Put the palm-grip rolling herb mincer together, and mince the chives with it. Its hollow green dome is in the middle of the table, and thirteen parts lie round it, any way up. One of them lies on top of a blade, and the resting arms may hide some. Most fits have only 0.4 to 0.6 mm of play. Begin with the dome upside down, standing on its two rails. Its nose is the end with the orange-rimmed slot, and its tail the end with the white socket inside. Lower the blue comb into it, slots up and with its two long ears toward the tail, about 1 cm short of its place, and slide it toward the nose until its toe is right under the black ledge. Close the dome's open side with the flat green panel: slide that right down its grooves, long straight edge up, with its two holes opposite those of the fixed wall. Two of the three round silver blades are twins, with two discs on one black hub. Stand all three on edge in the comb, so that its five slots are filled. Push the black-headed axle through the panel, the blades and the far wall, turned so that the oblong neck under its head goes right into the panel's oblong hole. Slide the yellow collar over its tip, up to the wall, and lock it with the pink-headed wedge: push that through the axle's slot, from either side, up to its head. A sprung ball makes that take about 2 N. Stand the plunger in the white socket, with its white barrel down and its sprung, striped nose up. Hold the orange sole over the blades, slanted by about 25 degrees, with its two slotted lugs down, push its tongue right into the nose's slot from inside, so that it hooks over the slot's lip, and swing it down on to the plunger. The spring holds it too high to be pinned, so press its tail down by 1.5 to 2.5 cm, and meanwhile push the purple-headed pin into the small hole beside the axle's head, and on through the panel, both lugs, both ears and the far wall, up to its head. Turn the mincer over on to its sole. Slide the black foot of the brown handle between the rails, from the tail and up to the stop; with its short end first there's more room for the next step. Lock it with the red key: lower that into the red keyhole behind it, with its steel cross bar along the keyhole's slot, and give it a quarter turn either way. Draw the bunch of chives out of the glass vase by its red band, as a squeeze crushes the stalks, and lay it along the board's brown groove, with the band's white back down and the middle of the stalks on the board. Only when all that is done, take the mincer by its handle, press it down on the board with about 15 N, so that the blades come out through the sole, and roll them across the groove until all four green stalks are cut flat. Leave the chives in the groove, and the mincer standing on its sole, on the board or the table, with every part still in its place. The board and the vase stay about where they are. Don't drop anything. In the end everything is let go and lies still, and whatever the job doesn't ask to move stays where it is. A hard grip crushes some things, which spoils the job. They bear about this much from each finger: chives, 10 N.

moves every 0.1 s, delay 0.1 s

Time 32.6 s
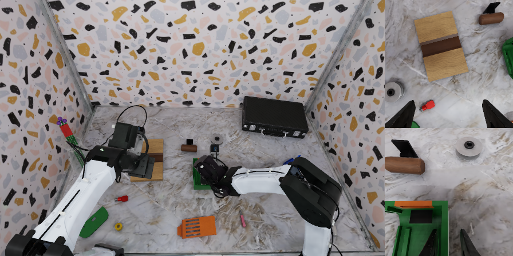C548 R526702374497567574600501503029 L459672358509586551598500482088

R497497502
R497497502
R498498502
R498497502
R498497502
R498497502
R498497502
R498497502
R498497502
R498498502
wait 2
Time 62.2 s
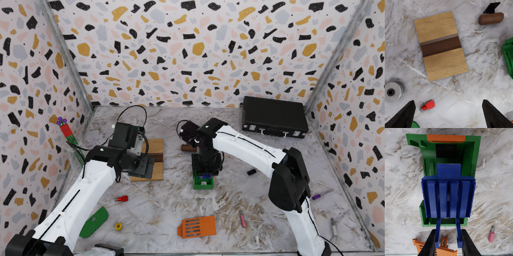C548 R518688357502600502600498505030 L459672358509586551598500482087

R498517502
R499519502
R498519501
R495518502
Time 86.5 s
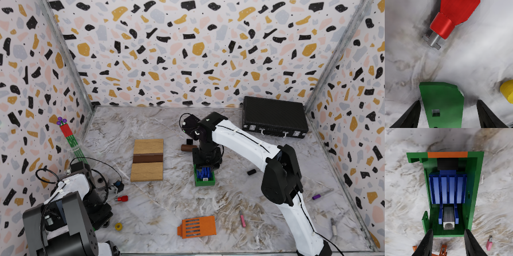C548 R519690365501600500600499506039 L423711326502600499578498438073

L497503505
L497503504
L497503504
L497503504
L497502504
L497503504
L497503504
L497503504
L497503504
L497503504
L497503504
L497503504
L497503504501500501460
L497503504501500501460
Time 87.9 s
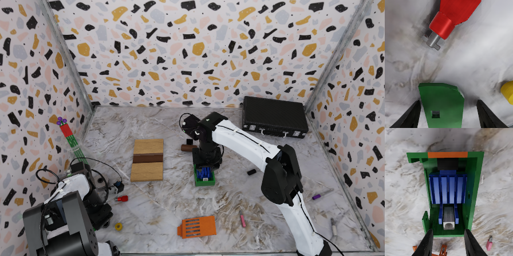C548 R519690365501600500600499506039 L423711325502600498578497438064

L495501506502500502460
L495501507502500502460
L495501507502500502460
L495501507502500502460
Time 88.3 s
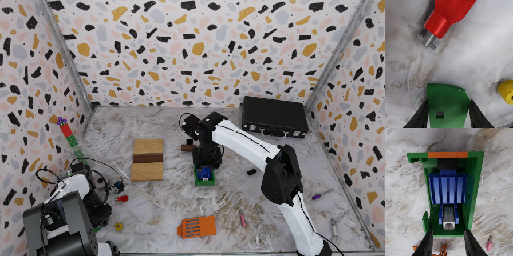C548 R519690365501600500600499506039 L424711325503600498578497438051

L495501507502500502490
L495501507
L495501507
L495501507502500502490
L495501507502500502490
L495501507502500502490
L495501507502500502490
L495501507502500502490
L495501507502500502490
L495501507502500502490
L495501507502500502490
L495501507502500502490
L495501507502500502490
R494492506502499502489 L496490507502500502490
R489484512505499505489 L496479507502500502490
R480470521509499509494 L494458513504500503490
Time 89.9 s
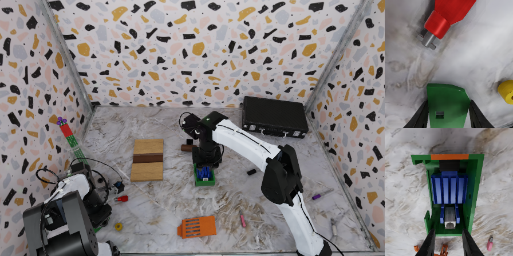C548 R517687366499600503600501506031 L424711325503600498578497438051

R476466524510499510500 L492439517505501503490
R472464526514495510500 L490426523506500504490
R472468524516490509500 L490422524506500504490
R474479523519483503500 L493422519505500503490
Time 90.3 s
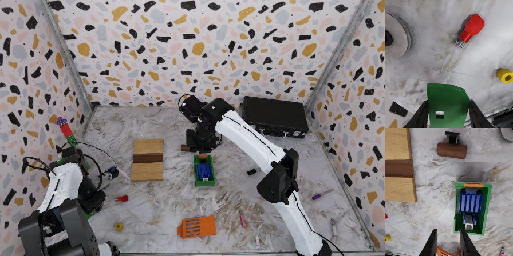C548 R508671375482596520598517509028 L419694334499600507579505438051

R473486525523478499500 L495422514504500503490
R470494528528473494500 L502425513504496501490
R468499529531471491500 L507428514505492499490
R470502529534469487500 L516437519505485495490
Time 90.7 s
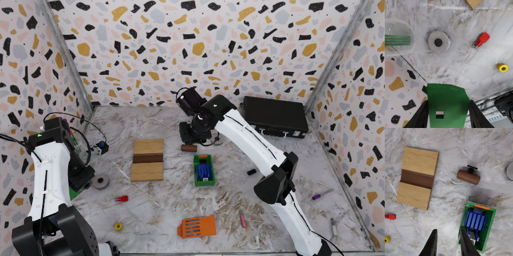C548 R500664381474590535593515533028 L416668342494598517580515441051

R472496528538469486500 L522445524506479492490
R475484526541468486500 L530458529506473488490
R475472524544469486500 L534466532506469485490
R477467522546470485500 L538475535506466483490
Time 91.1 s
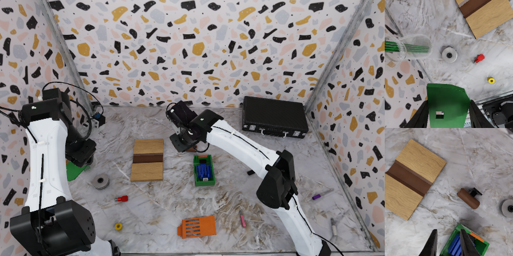C548 R494672385475584549577487562028 L421651353496597524590514458051

R480469518547472483500 L540479537506465481490
R486473511547474480500 L543484538504464480490
R491473507547477478500 L544486539504464479490
R498470502547480477500 L547488538502464479490
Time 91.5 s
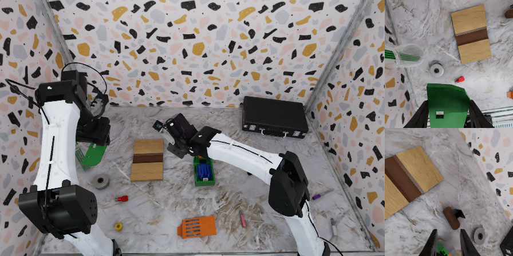C548 R490671386472568568548449571028 L433646366504596528599499488051

R503466498547483477500 L549490536501464479490
R511464492545487476500 L552490535500465478490
R517463488544490476500 L554491533499465478490
R525464483542494476500 L555492530498466478490
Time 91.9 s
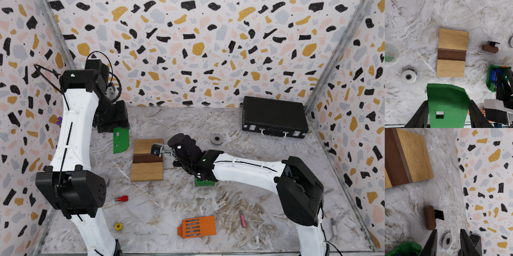C548 R493672381472546584508414550028 L449644379514594531594477524051

R532465480540497476500 L557492528497466478490
R539467477537500477500 L558493526495467477490
R544468475534503478500 L560494525494467477490
R545477476530505480500 L561495521492468477490
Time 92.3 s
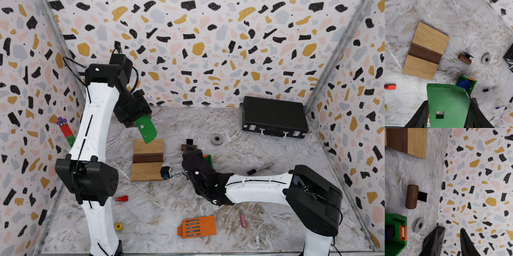C548 R502671373474528593481405523028 L464644387523592532579464549051

R544487477527507483500 L562497518491468478490
R531499485520506490500 L563498514489469478490
R520507492513505497500 L563500510487469478490
R509502499509504502500 L562504507485470479490
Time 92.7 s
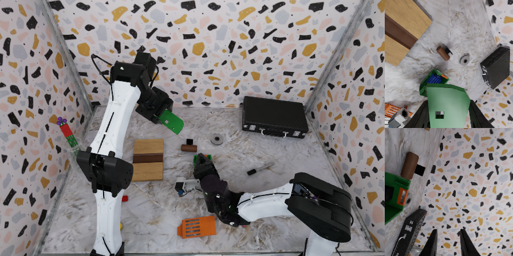C548 R513672366480513597461408504028 L483646392532590531553456572051

R506503499505503503500 L562507503483470480490
R506500498504502503500 L560514500481471482490
R506500498503502502500 L559518497479472484490
R506503498 L546531491478475490490
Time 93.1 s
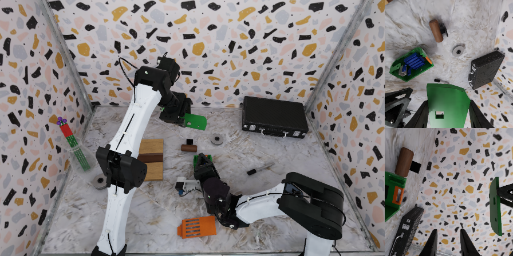C548 R513671367481507598463407499028 L504651392540589522521467592051

R506505498 L533545486477479495490
R505505498 L513553478479484500490
R503503498 L499543475485489502490
L496518479495493500490
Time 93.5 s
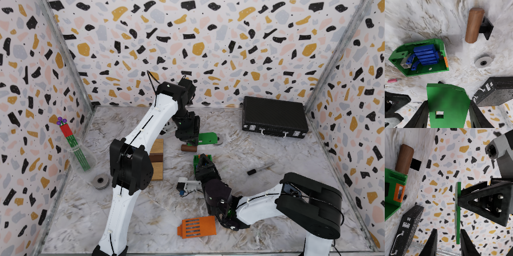C548 R515672366483506598462407499028 L508676383534594498504501600051

L498500486501496498490
L502489495505498497490
L505485500505499497490
L506484501505500497490
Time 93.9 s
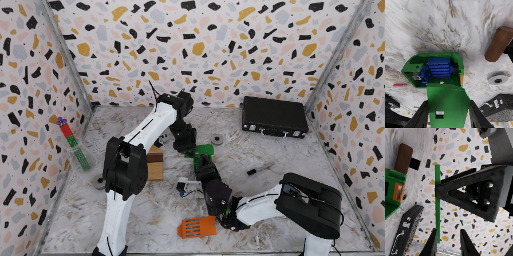C548 R515672366483505598463407499028 L506680379533594496501504600051

L505484499504500497490
L505484498504500497490
L504484497503500498490
L503486498503500498490
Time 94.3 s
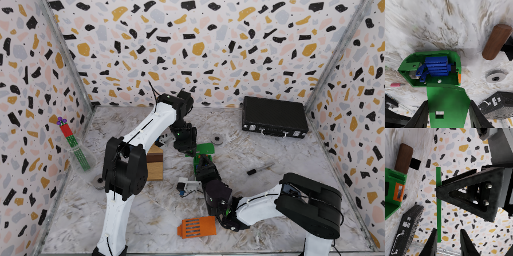C548 R515672366483505598463407499028 L507679380534594498500502600051

L503490498
L503495499
L502499499
hold
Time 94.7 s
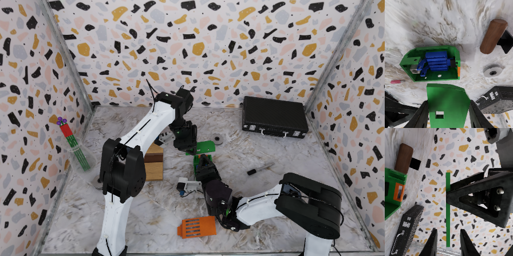C548 R515672366483505598463407499028 L507676380536593501500499600051

hold
hold
R498502508
R497503514499499500500
R496502514
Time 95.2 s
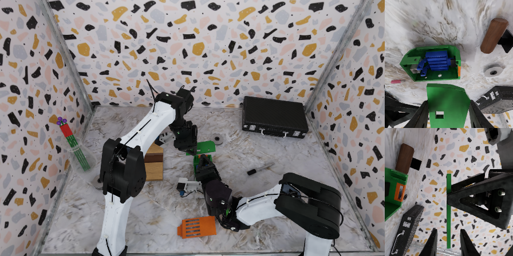C548 R515673366483506598462407499028 L507676379536593501500499600051

R494496516
R492491516501499503500
R492491515501498503500
R493492515501499503500
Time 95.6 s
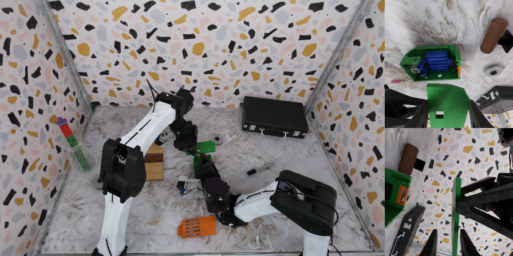C548 R515675370483508598461408500028 L507676379536593501500499600051

R494493511
R494493511501499503500
R494492511501499503500
R495492513501499503500
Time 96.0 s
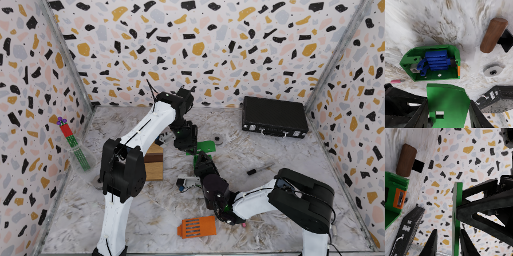C548 R514675372483508598461408500028 L508676380536593501500499600051

R495492511
R495492508
R495492506
R495492505
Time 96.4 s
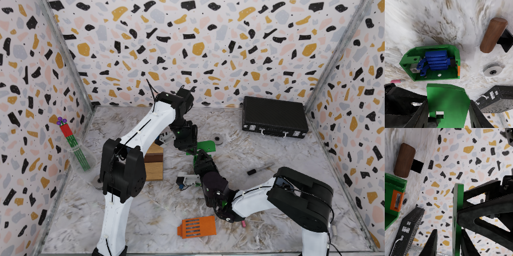C548 R514675373483508598461408501028 L508676380536593501500499600051

R496492505
R496492505
R497493505
R498496503
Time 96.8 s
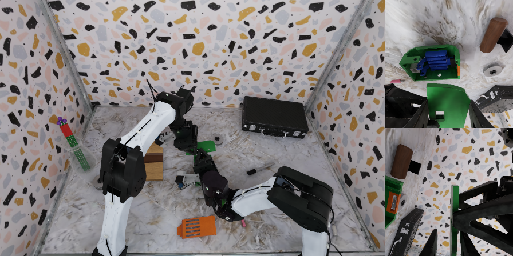C548 R513674374482507598462407500028 L508676380536593501500499600051

R498498501
R498499500
R498499500
R498499500
R498499500
R498499500
R498499500
R499498500
R499498499
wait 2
R499499500500499500472
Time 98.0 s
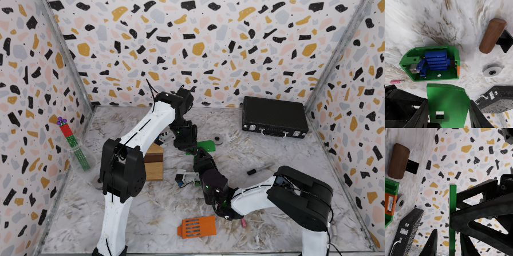C548 R513673375483507598463407500028 L507676380536593501500499600051

R499499500500499500472
R501499500500501500490
R502501499500501499495
R502501499500501499495
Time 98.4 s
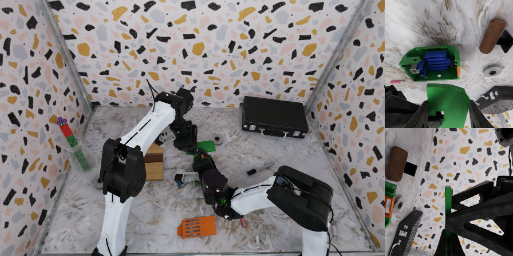C548 R512673375481506598464407499006 L507676380536593501500499600051

R503501500500501499495
R503501500
R503501500
R502501500
R502501500
R502501500
R502501499
R502501499
R502501499
R502501500
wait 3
L500500499500500500514
L500500500500500500514
L500500500500500500513
R499498500
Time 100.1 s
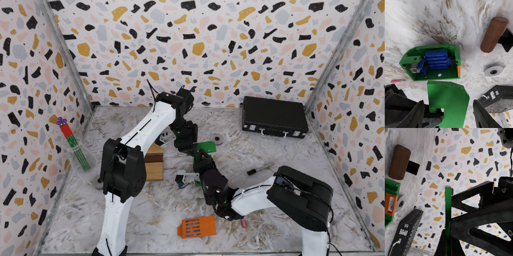C548 R513674375481507598462408499006 L508676380536593500500499600063

R498497500
R498497501 L498500501
R499497501
R499497501
R499497500
R499497501
R499497501
R499497501
R499497500
R499497500
R499497501
R499497501
R499498500
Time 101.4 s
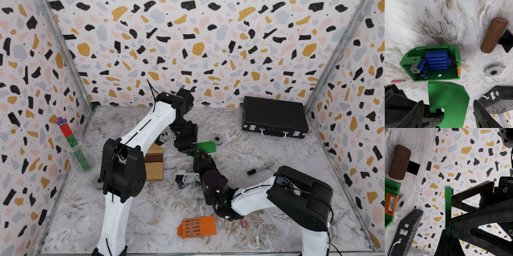C548 R513674375481507598462407499006 L508676380536593500500499600064

hold
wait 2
R499487501 L495489501
R497475502 L490479501
R495450503500500501495 L486468501
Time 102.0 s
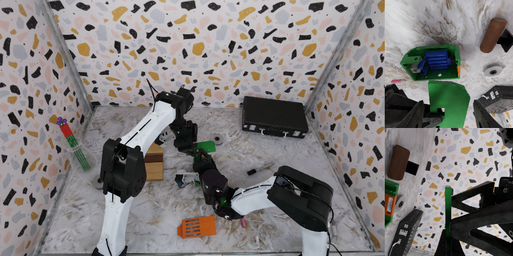C548 R512673375481507598462407499006 L507674380536593501500499600064

R495431503499500502495 L483465499
R490428506495499508495 L480468511504502498500
R487437508489498512495 L478473521509505497500
R478470514481497517495 L466492529513511496500
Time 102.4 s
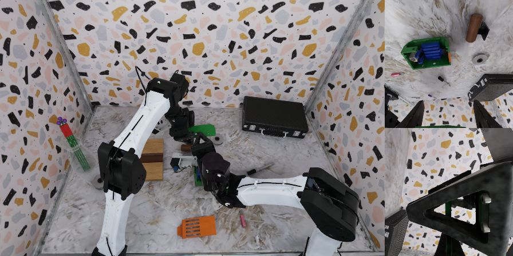C548 R509647377481502598473404497006 L504661384538592508501491600064

R472499518474496520495 L456508533515516496500
R468514517470496527495 L447522534519521498500
R466514517469499534495 L442524534524523499500
R472503514469504540495 L447522531530526499500
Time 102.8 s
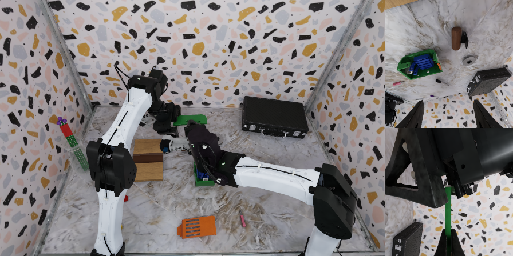C548 R500642382476521595491402519006 L489663392543589513512481597064

R477497513468508543495 L455518526535530498500
R483515508464511538495 L472510519541534495500
R488537504459512532495 L482503515546536493500
R494549499456514528495 L497500508549537491500
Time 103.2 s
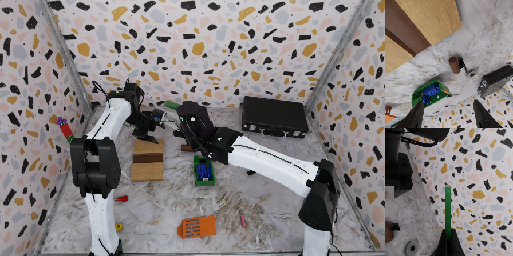C548 R493631387469530590537417541006 L473677395548585520533461586064

R499549495455517527495 L508498504550538490500
R506543490456521526495 L517497497551537490500
R511539487456524526495 L521494492552536489500
R516540482457526523495 L520491485553533490500
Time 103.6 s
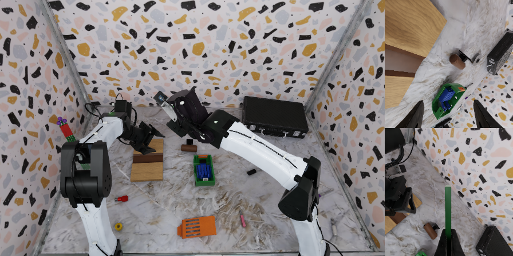C548 R491635387467554578570459558006 L474687390566570529553430548064

R519543479457528521495 L518487481554532490500
R523548476457530517495 L516484476554529490500
R524550473458532514495 L515483472554528490500
R526559472459532509495 L514483466553526491500
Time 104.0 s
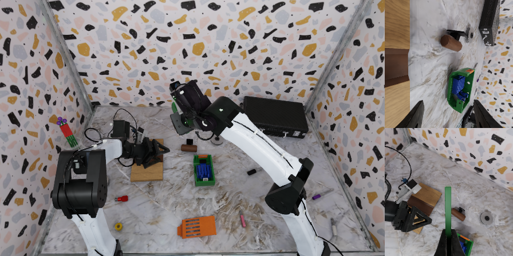C548 R495638383469568566588495547006 L478691380578554531554416510064

R527566471460532504495 L513483462553525492500
R526580474464526495495 L512481459552524492500
R522591478468521489495 L510480458552522492500
R521599479473513484495 L508479465545518493500
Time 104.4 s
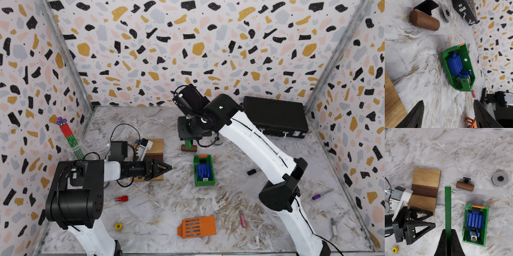C548 R501652376478585548597514519006 L482693365588536530545417468064

R521593479479507483495 L506479472539515494500
R518570483486503487495 L504479486530511495500
R513543488493502493495 L502481493522507496500
R506516494 L500484496515505497500
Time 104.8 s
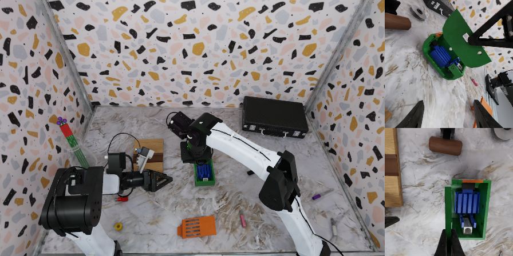C548 R508681370498596528600499509006 L484692358593525527537427442064

R504503496 L500486496511503497500
R504495497 L500487496510503497500
R506496496 L500488496509503497500
R507499495499499498495 L500490497507502497500
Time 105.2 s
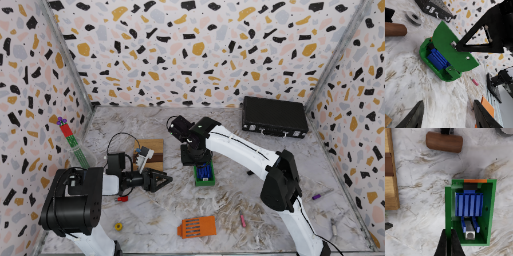C548 R508683370497596528600501507006 L484689357594522527534432436064

R506503496498499497495 L500493498505501498500
R504505497498499497495 L500497498
R503504498498499497495
R502504498
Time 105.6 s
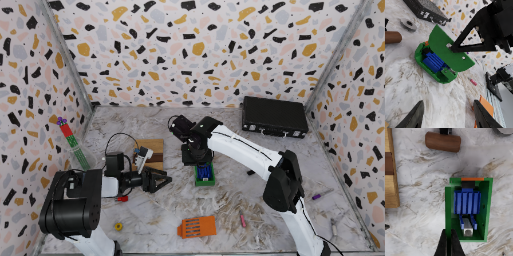C548 R509682369497596528600500507006 L484688356595518527532435431064

R501504499
R500503501
R499503502
R498503502
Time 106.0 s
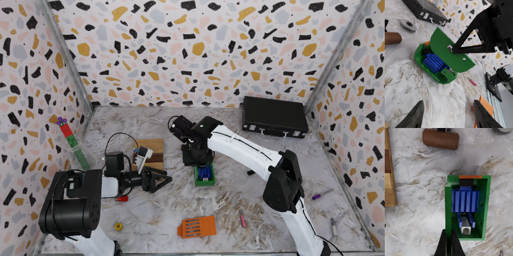C548 R509682368499596527600499508006 L484687357595518527532434432064

R498504501
R499506501
R500506500
R501503500
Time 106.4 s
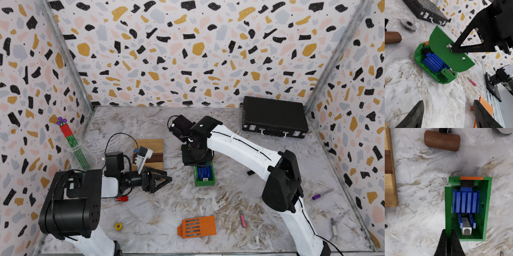C548 R509683369499596527600499508006 L484688356595518527532434432064

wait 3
R502502501501501501495
R504504503
R506506503
R504500504
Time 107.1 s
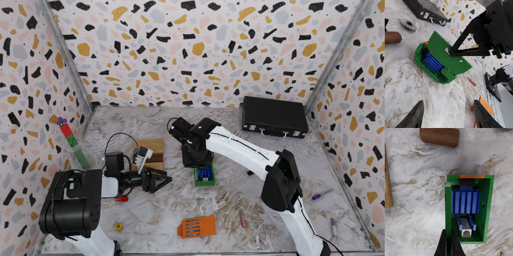C548 R510685368500597526600498508006 L484688356595518527532434432064

R505500506502502502495
R506503507502502502495
R507505507502502502495
R507504507502502502495
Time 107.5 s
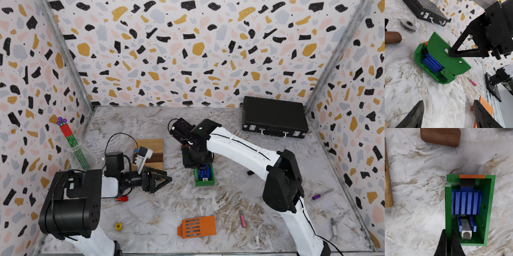C548 R509686368499596526600499508006 L484688356595518527532434432064

R507504507
R507504507
R508504506
R508503505
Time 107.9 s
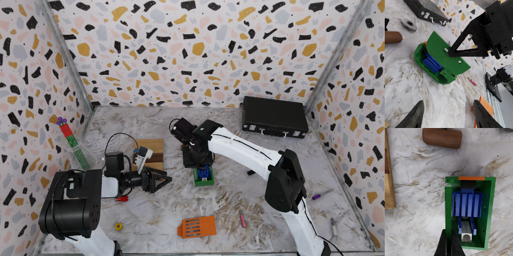C548 R510686369497596527600501508006 L484688357594519527532434432064

R503499503
R498495501
R498495499
R499495499
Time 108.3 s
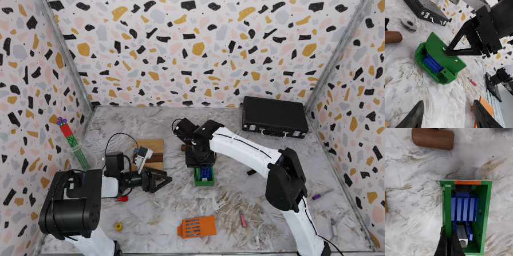C548 R512688371499596527600500506006 L484688357594519527532434432064

R499495499
R500494500
R500494500
R500495500
R500496500
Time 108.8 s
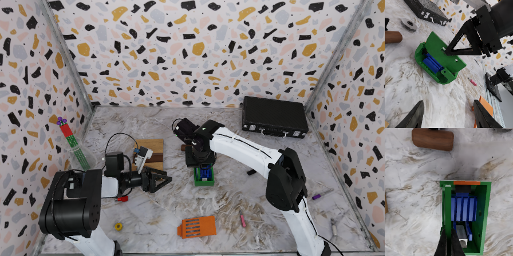C548 R512688371499596528600500506006 L484688357594519527532434432064

R499498500
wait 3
R497500498499501500495
R494499497500502500495
R491499496500503501495
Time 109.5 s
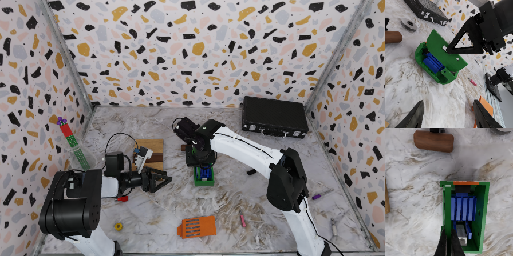C548 R512686371498596528600500506006 L484688357594519527532434432064

R492501496
R495504498
R498505500
R499505500
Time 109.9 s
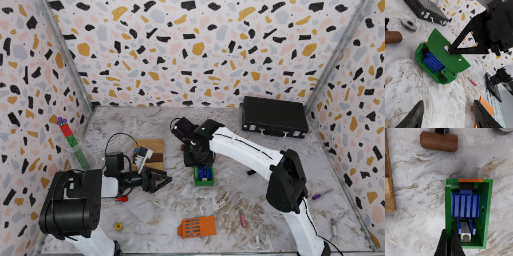C548 R510685370497596529600502505006 L484688357594519527532434432064

R499506501
R499506500
R499506501
R499507501
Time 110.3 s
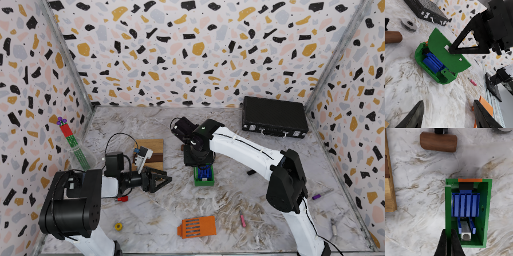C548 R510684370497596529600502504006 L484688357594519527532434432064

R500508500
R501508499
R501505499
R501503499
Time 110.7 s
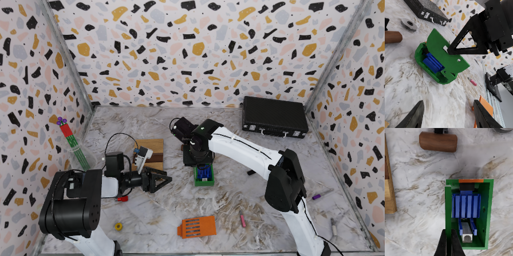C548 R510685370497596529600502503006 L484688357594519527532434432064

R501503499
R501503499
R501503499
R500503499
R501503499
R501503499
R501503499
R501503499
R501503499
R501503499
R501503499
R501503499
R501503499
R501503499
R501503499
R501502500
R502502501
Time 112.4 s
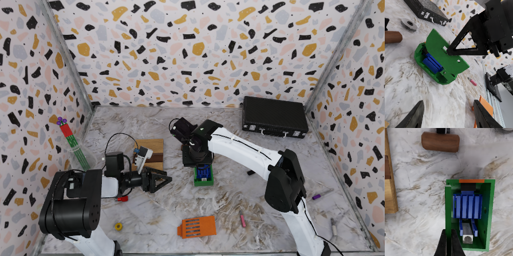C548 R509685370497596529600502504006 L484688357594519527532434432064

R502501500
R502501500
hold
R501501500
R501501499
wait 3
R501503500499500496495
R502505501498501492495
R502505501499501492495
R506504501500501494495
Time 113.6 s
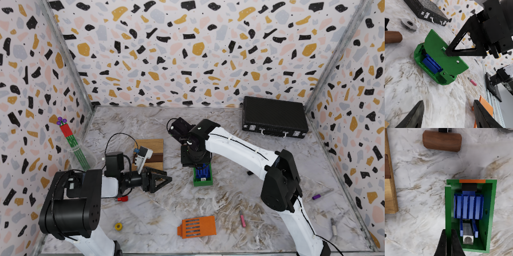C548 R507686370498596528600501505006 L484688357594519527532434432064

R512501500500501494495
R511496501501501497495
R501488503502501502495
R499487504503501503495
